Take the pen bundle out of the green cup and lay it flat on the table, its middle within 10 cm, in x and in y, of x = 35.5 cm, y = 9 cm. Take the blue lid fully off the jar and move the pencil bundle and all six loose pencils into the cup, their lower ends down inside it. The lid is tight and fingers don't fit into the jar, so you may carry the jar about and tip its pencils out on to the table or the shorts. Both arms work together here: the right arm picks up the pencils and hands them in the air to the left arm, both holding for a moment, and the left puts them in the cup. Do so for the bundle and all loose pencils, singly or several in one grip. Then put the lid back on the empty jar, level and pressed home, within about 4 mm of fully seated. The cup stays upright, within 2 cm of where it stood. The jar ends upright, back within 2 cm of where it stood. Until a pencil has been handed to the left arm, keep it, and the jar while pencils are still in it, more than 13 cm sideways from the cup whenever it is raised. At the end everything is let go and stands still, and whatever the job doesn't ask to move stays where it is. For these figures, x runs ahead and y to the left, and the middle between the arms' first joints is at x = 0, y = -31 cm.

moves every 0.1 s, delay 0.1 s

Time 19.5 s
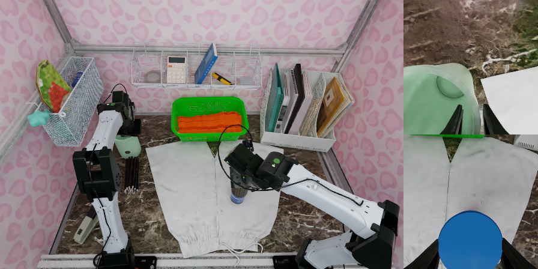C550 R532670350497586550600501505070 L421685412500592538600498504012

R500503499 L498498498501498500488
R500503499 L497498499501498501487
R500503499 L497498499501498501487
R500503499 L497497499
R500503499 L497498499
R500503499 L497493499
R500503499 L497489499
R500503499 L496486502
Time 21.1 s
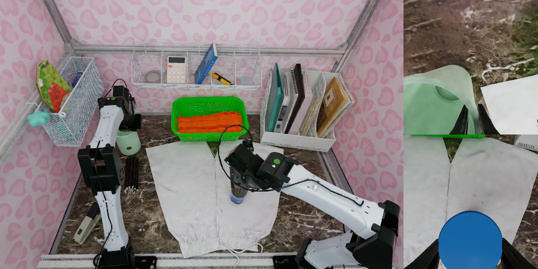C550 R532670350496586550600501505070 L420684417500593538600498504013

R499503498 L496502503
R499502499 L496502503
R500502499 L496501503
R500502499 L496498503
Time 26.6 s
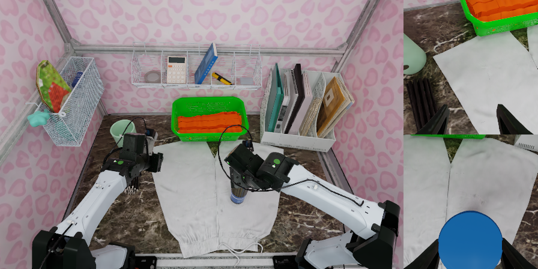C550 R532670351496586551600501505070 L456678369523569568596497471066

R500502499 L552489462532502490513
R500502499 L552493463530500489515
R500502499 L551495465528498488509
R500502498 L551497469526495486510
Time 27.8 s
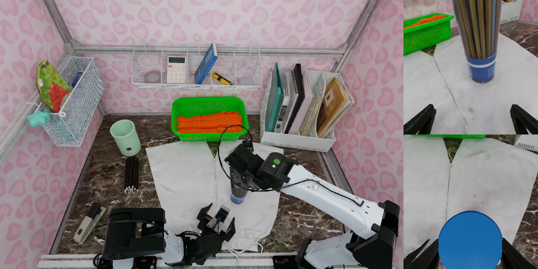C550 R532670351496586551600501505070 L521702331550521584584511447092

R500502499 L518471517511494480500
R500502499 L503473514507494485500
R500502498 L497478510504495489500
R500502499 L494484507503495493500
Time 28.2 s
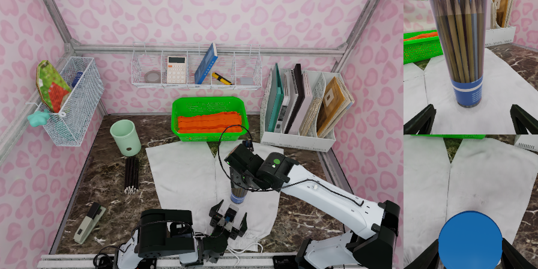C550 R532670351496586551600501505070 L527698333551508586586503449092

R500502499 L493488507502496495500
R500502499 L493491506501496496500
R500502498 L494492506501496496500
R500502499 L493493506501496497500
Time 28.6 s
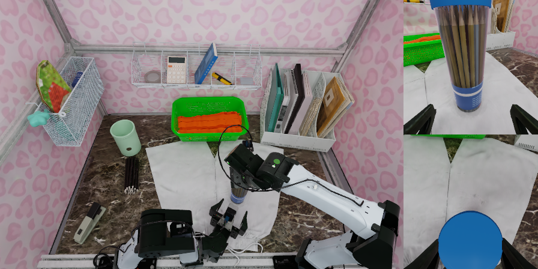C550 R532670351496586551600501505070 L527696334550506586586503449092

R500502499 L494493506501496497500
R500502499 L494493506501496497500
R500502499 L494493506501496497500
R500502499 L494493506501496497500
R500502499 L494493506501496496500
R500502499 L494493506501496496500
R500502499 L494494505501497497500
R500502499 L495496505500497498500
R500501498 L495497504500497498500
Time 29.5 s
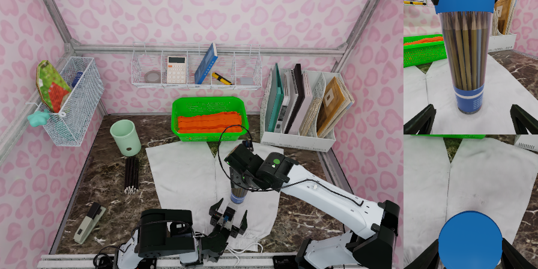C550 R532670351496586551600501505070 L527695334549505587587502450092

R500501498 L495497504500497498500
R500501499 L495497504
L496497504
L496497504
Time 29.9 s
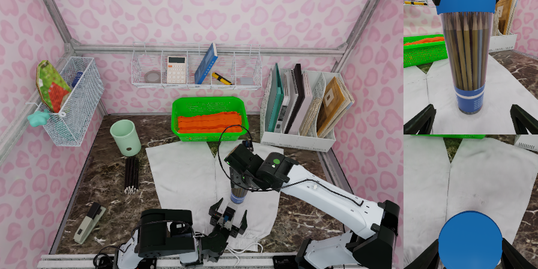C550 R532670351496586550600501505070 L526695334549505587587502451092

R500501498 L496497504
R500501498 L496497504
L496497504
L496497503
L497497502
L498498501
L499498501
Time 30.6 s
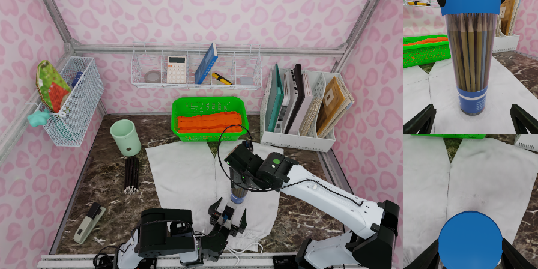C550 R532670351496586550600501505070 L526695335547504588588501452092

hold
R500498500 L502498506
R500495500 L504498511
R500495500 L509498517
R500495500 L512499520
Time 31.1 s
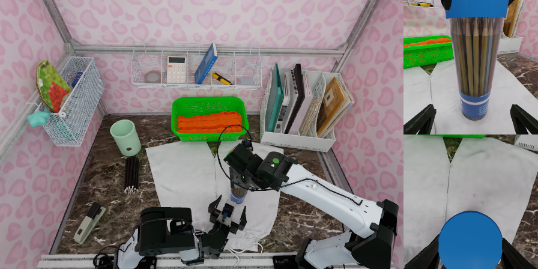C550 R532670351497587550600500505070 L526693339545503589589499455092

R501495499 L515502521500503502500
R501495499 L516505520499504504500
R501495500 L517506520499505504500
R501495500 L518506519499505504500
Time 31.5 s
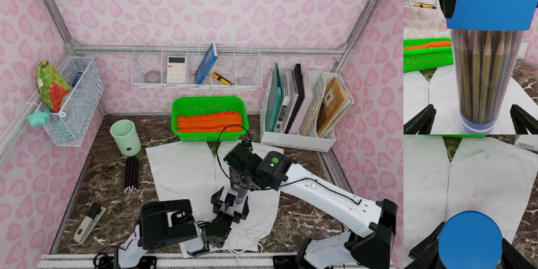C550 R532670351497587550600500505070 L529692347543502590590497457092

R501495500 L516507515499505504500
R501495499 L514508510499505504500
R501495499 L510508503499505504500
R501495499 L508507500499504504500
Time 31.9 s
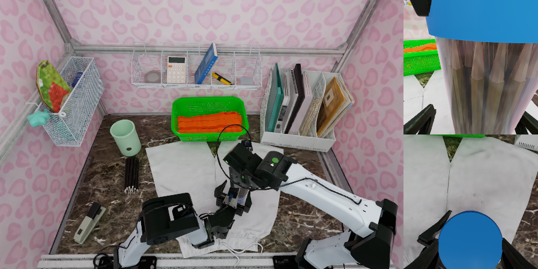C550 R532670351497587550600500505070 L532692352544503590590498456092

R501495500 L506506498499504504460
R501495500 L505505498500503503460
R501496499 L504505498500502503460
R501496499 L501505500500501502460
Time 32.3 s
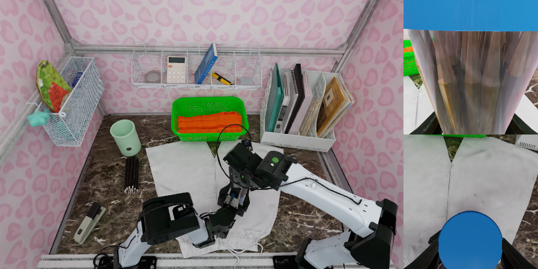C550 R531670351497587549600501506070 L533692352547503588588498453066

R502496499 L501505500500501502460
R502496499 L501505500500501502460
R502496499 L501504500
R502496499 L501505500
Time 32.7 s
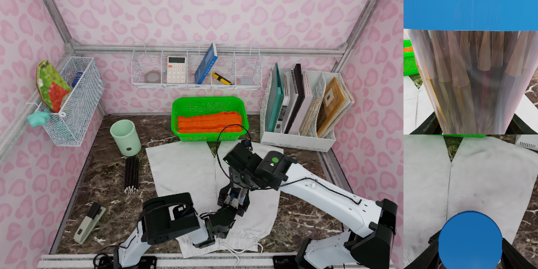C550 R531670351497587549600501506070 L533692352547503588588498453066

R502496500 L498516499498500507490
R502496500 L496527499497500512490
R501492502502501501490 L494538498495500517490
R500489503504501502490 L492549497494501521490
R498483506507501504490 L492549497494501521490
R497477510509502505490 L492547497494501520490
R497472511510502506490 L492547497494501520490
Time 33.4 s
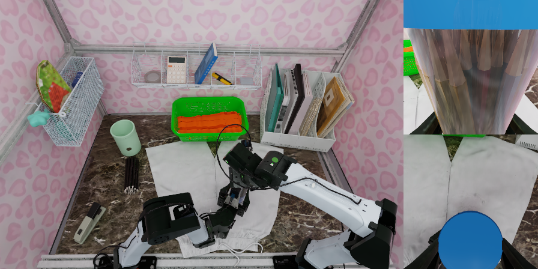C550 R531670351497587549600501506070 L533693352547503588588498453066

R497467513512503507490 L492547497494501520490
R497463512512503507490 L491547497494500520490
R497460512512503507490 L491547497494500520490
R497458512511502507490 L491547497493500520490
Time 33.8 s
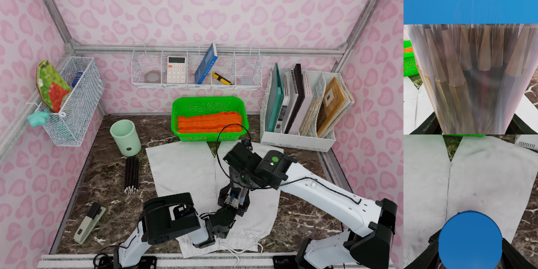C550 R532669350498588548600500505070 L534692351548503588588499452066

R497456511511502507490 L490548497493500520490
R498459509509501506490 L491544498494500519490
R501472505506501503490 L493539497495501518490
R505482500502501499490 L495528498497500513490
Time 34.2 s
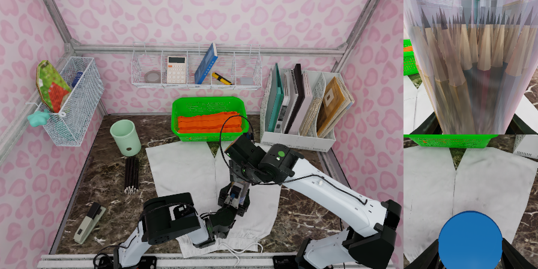C550 R530660352494585552600504505070 L534693352547503588588498453066

R505485499500501498490 L497516499498500508490
R503488499499500497490 L498509500499500505490
R503492498499500497490 L500503500500500503490
R503495499 L500504500500500503490
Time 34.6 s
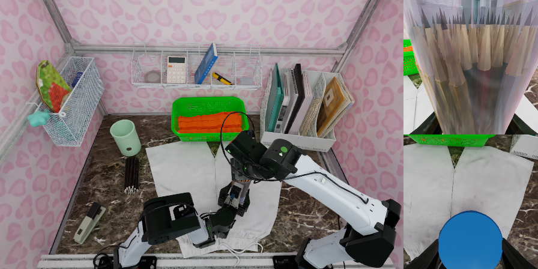C550 R532658350497587548600501505070 L534693352547503588588498453066

R502494501 L500504500500500503490
R500493503503501501490 L499504500500500503490
R498492504504501502490 L500504500500500503490
R498492505504501502490 L499504500500500503490
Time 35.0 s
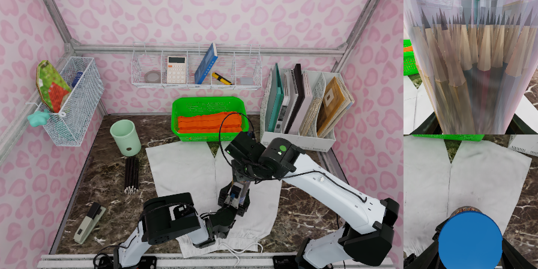C550 R533658349499589546600499506070 L534693352547503588588498453066

R497491505504501502490 L499504500500500503490
R497491506505501502490 L500504500500500503490
R497491506505501502490 L500504500500500503490
R498492506505501503490 L499504500500500503490
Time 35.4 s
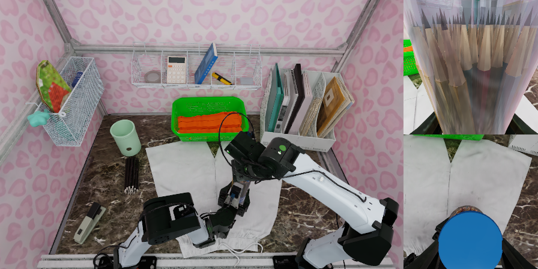C550 R533658349499589546600498506070 L534693352547503588588498453066

R498492506505501503490 L499504500500500503490
R498492506505501502490 L500504500500500503490
R498492506505501502490 L499504500500500503490
R498492506505501502490 L499504500500500503490
R498492506505501502490 L500504500500500503490
R498492506505501502490 L500504500500500503490
R498492506505501502490 L500504500500500503490
R498492506505501502490 L500504500500500504490
R498492506505501502490 L500504500500500503490
R498493505504501502490 L499504500500500503490
R499494503503500502490 L500504500500500503490
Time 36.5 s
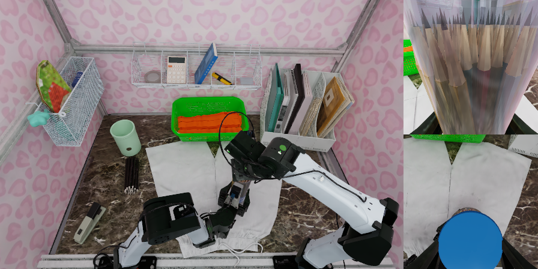C550 R532657350498588548600499505070 L534693352547503588588498453066

R500495501 L500504500500500503490
R500496501 L500504500500500503490
R501496501 L500504500500500503490
R501496501 L499504500500500503490
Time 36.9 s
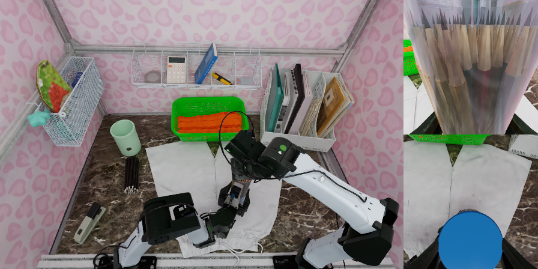C550 R532657350497588548600500505070 L534693352547503588588498453066

R501496500 L499504500500500503490
R511496502502501501506 L500504500500500503506
R520496504502502501500 L499504500500500503500
R546497507502504500500 L499504500500500503500
R567500510501505500500 L499504500500500503500
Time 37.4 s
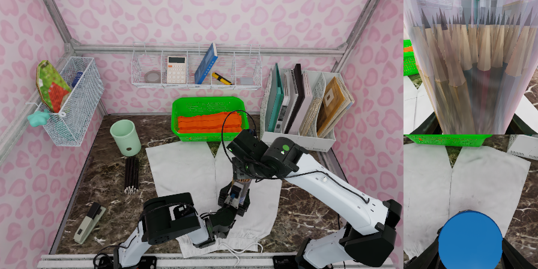C550 R537656352498587550600501502070 L534693352547503588588498453066

R580509509500506500500 L499495500500500503500
R580517508500504500500 L499486500500500503500
R572533505499503500500 L499468499499501503500
R563544506499502501500 L499452499498501502500
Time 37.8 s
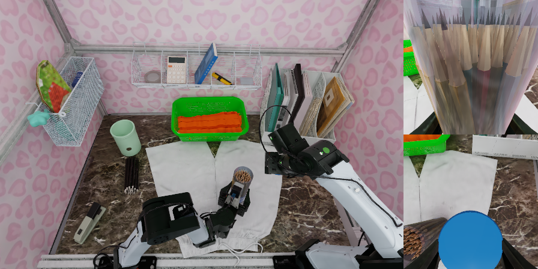C550 R567661354508587549599499485070 L534692352547506588588501453066

R552556506500501502500 L500444496490504496500
R546561508502501502500 L502438492482506487500
R542564509505502502500 L504447490475507482500
R541563512507503502500 L506460488471508480500
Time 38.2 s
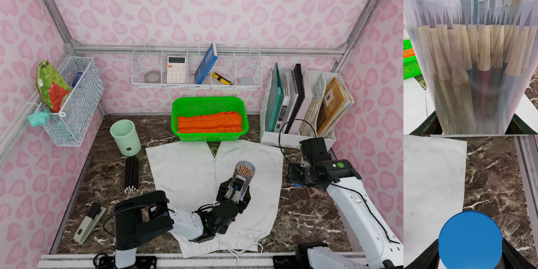C550 R588683352514590542596497474070 L533681350550519585586497450066

R540559514508503502500 L506476486468509482500
R540555517509503501500 L505485485466510483500
R530547518509501501500 L506483484466509482500
R521541517509499500500 L507476483467509479500
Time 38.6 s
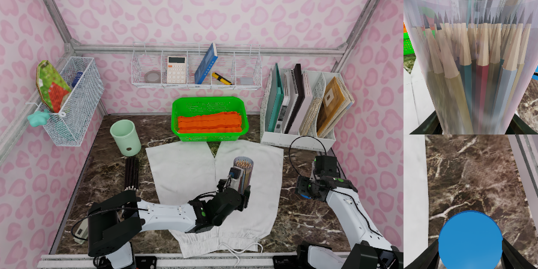C550 R603705351518590539593498463070 L532683347556543571583476449066

R509528517509497500500 L510470483469508477500
R504520516509496500500 L511468483470508476500
R501515513507496500500 L513468484470507476500
R500514509506497500500 L514468484471508476500
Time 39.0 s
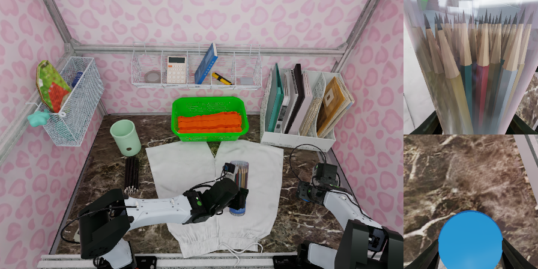C550 R605713354518588544593499464070 L531686344563559551578454457066

R499510505504498501500 L515469485472508475500
R498507503503498501500 L516469485473508475500
R498503503502498501523 L517472486473508475500
R497504501502498502523 L518477486473508476500
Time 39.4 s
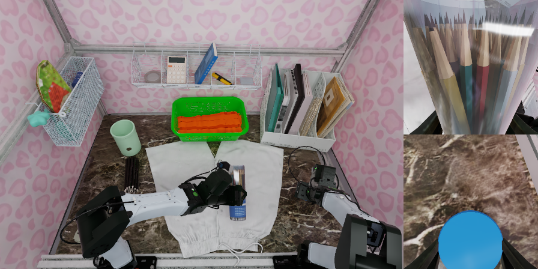C550 R606714356519587546593499464079 L530689341571564530571435472066

R497505499501498502514 L518484486473509478500
R497505498 L518491485473510479500
R496496498 L517492485474510479500
R496486497 L516490485476510479500
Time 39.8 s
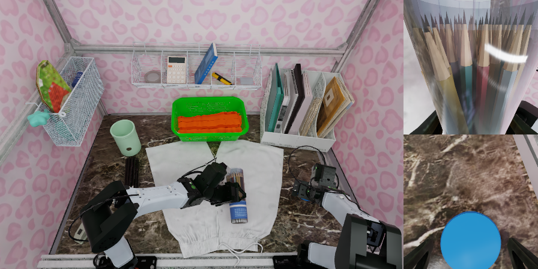C550 R606714356519586547593499464092 L531694339577563509563423491066

R494461499499497502500 L516485487481509480500
R493437502500495502500 L515480489486508482500
R484425506497489502500 L514474491493506484500
R474430502492483504500 L513472493497505486500
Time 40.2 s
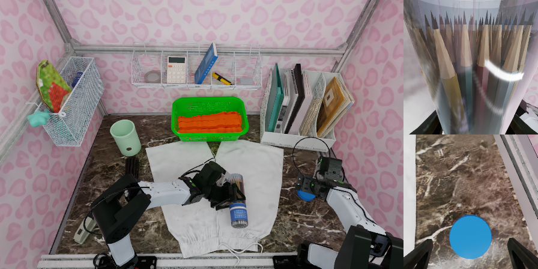C550 R607695360520584551594499466092 L532697337582557495558418504066

R466448497487479505500 L512473495500504487500
R465463493484479506500 L511475496500503489500
R471482488485483505500 L510476497501503489500
R477491487487487505500 L509477497501503490500
